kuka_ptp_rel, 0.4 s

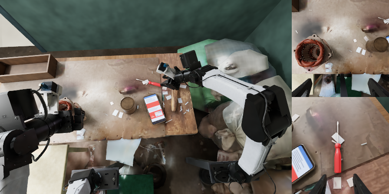R joints 22 125 88 -21 -30 -38, 448 -33 61, 23 64 -74, 93 -36 -2, 45. L joints 10 62 71 -72 5 8, 239 337 253, 47 0 -88, 1 -100 0, 94. Camera 113 78 727, 35 -2 -94, -5 -100 0

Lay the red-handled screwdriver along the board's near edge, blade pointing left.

R: PTP_REL {A1 -0.08, A2 0.03, A3 0.15, A4 -0.10, A5 -0.04, A6 -0.07}
R: GRIP(44.3)
L: PTP_REL {A1 0.00, A2 0.00, A3 0.00, A4 0.15, A5 0.00, A6 0.00}
L: GRIP(94.3)
